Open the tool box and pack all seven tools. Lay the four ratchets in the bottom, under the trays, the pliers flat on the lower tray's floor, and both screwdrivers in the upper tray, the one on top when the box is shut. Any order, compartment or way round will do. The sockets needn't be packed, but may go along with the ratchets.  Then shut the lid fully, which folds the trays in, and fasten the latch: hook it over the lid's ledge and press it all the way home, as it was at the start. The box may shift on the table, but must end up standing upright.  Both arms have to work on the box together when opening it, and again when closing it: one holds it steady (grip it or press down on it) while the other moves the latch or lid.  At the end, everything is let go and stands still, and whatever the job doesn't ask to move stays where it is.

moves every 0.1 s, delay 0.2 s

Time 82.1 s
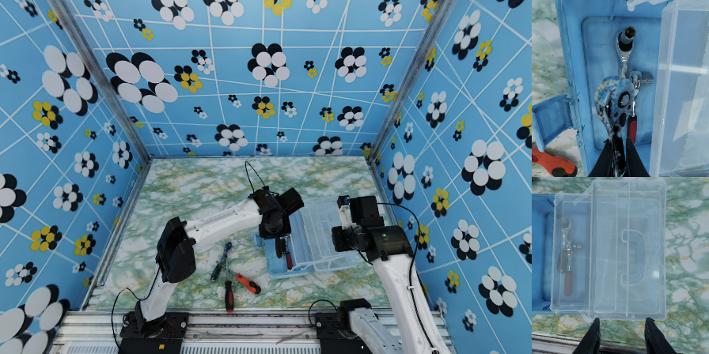C552 R554676330494589545599500513040 L507700343515598516598484511014

L502537497
L503531497501500500490
L504522498
L505515498502501499490
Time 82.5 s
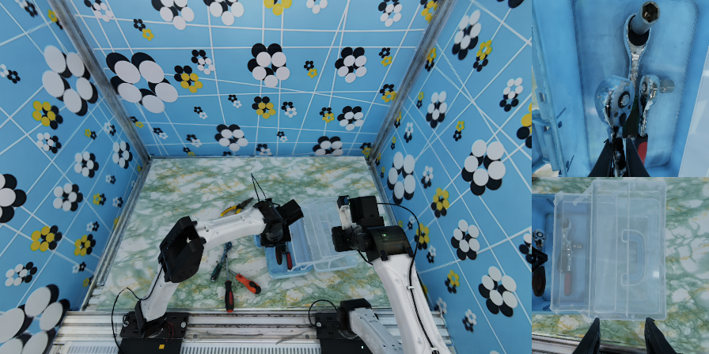C552 R554676330494589545599500513040 L507714342512598515598486513014

L503510497
L502508496501501501490
L501505495
L501502495
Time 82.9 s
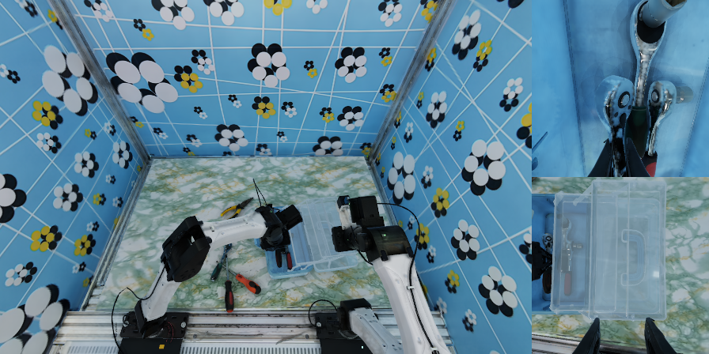C552 R554676330494589545599500513040 L507720342512598515598486514014

L501498496
L502497496
L502497496
L501497496
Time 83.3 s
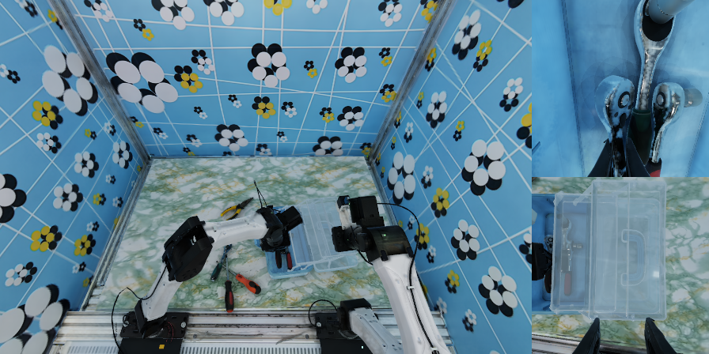C552 R554676330494589545599500513040 L507722342511598515598487514014

L500497498
L499497499
L499497500
L499496500
